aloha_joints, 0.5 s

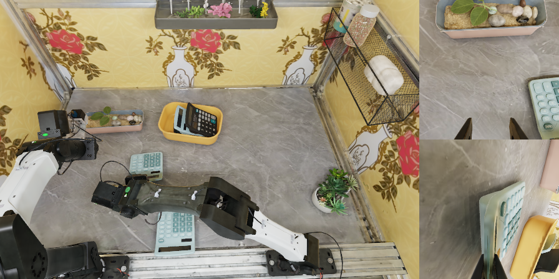R joints 74 142 118 -46 43 -28, 260 185 53, 72 4 -69, 69 6 73, 9. L joints 9 77 54 -35 6 8, 338 343 149, 57 -1 -82, 0 -100 1, 37. Camera -108 -15 829, 57 -4 -82, -4 -100 2
[0.158, 1.341, 0.950, -0.604, 0.098, 0.135, 0.40, 1.298, 2.485, 2.052, -0.807, 0.752, -0.493, 0.10]

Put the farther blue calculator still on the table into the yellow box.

[0.158, 1.341, 0.950, -0.604, 0.098, 0.135, 0.41, 1.313, 2.012, 1.653, -0.796, 0.780, -0.356, 0.00]
